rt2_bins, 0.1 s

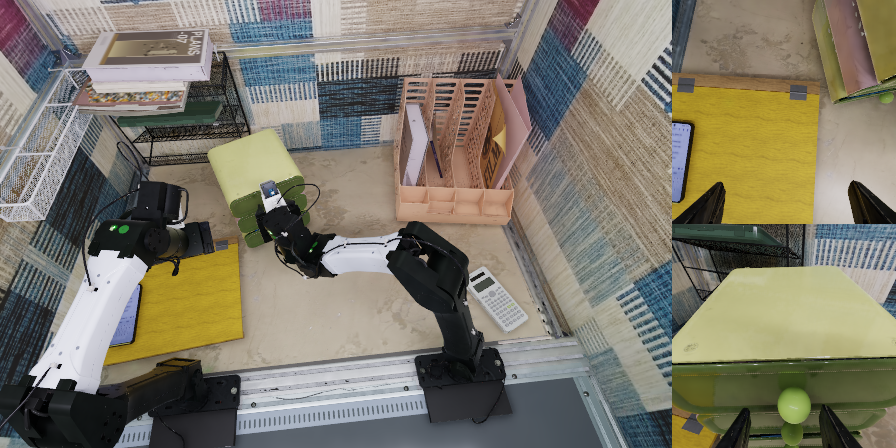R 389 107 193, 90 35 -25, 36 -93 -2, 46. L 275 283 227, 48 8 -88, 17 -99 0, 84. Camera -150 -21 901, 55 -3 -84, -10 -100 -2

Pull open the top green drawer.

0 129 129 128 128 128 128 125 128 128 128 128 128 128 21
